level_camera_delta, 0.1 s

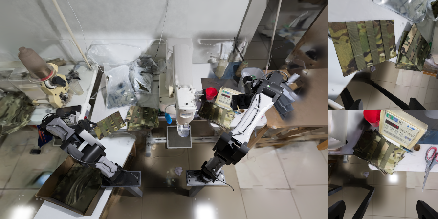R 357 691 474, -5 89 45, 100 4 3, 92. L -421 834 425, 42 76 51, 73 -61 31, 58. Camera 985, -2 84 54, 100 3 0

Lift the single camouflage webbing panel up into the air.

L487530495510493474499
